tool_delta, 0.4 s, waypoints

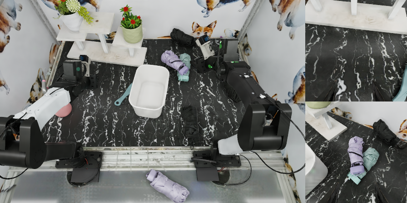R 194 635 558, -44 58 68, 84 0 54, 54. L -304 706 511, 5 69 72, 100 -1 -7, 52. Camera 835, -1 88 47, 100 1 0

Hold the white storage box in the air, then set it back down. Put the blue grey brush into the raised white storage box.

R537398558563469456492 L452580500479451533492
